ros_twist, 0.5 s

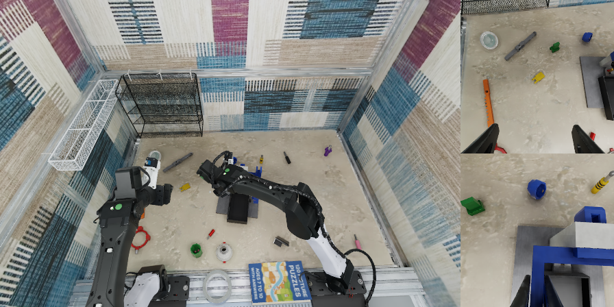R 379 55 113, 61 -12 -78, -17 -99 1, 13. L 281 294 238, 69 -14 -71, -18 -98 1, 73. Camera -112 48 915, 62 0 -79, -3 -100 -2

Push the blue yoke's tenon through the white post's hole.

right_twist: {linear: {x: -0.006, y: -0.001, z: 0.000}, angular: {x: -0.02, y: 0.01, z: 0.01}}
right_gripper: {position: 0.037}
left_twist: {linear: {x: 0.000, y: 0.000, z: 0.000}, angular: {x: 0.00, y: 0.00, z: 0.00}}
left_gripper: {position: 0.073}
